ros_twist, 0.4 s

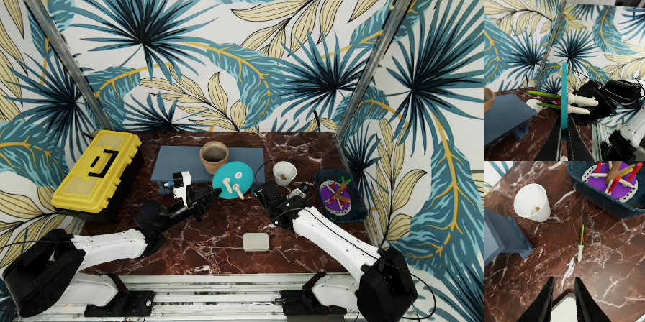R 266 -224 132, 53 -25 -81, -66 -72 -21, 30. L 254 1 277, 44 -86 24, -86 -34 37, 6. Camera -115 -56 882, 62 -2 -78, -1 -100 2

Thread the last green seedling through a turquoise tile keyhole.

right_twist: {linear: {x: 0.010, y: -0.037, z: -0.099}, angular: {x: -0.36, y: 0.01, z: -0.18}}
right_gripper: {position: 0.030}
left_twist: {linear: {x: 0.000, y: 0.000, z: 0.000}, angular: {x: 0.00, y: 0.00, z: 0.00}}
left_gripper: {position: 0.000}
